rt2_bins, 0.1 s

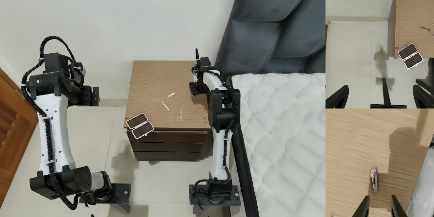R 517 -190 530, 31 8 -95, 25 -97 0, 31. L 270 280 792, 47 2 -88, 3 -100 0, 94. Camera -157 -20 1374, 56 1 -83, 2 -100 0

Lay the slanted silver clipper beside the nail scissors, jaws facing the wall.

0 129 129 126 129 127 129 170 128 128 128 128 128 128 0
